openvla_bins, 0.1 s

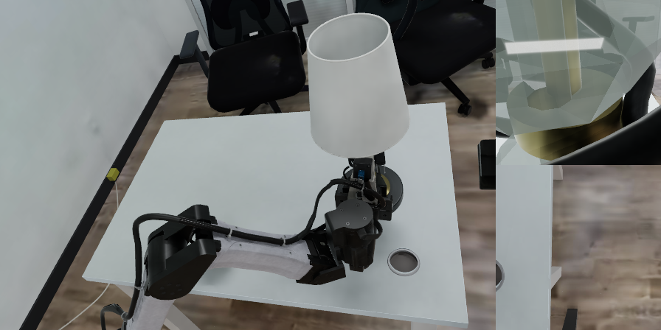R 388 15 548, 35 24 91, 93 -1 -35, 92. L 238 15 784, 29 -75 60, 93 7 -37, 32. Camera 805, -29 -65 -70

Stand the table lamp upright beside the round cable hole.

128 128 128 128 128 128 255 129 130 130 128 127 128 0
